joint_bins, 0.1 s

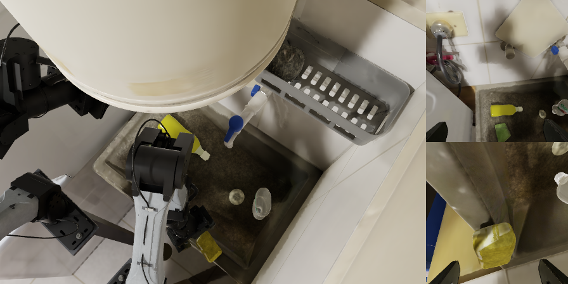R joints 32 146 36 12 22 -43, 187 -114 51, 9 -39 -91, 96 -20 18, 77. L joints 18 45 42 -33 16 11, 274 195 483, 83 -2 -55, -2 -100 -1, 92. Camera 143 -201 1124, 24 21 -95, 66 -75 0

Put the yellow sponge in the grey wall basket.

128 128 128 128 128 128 209 128 128 128 128 128 128 255
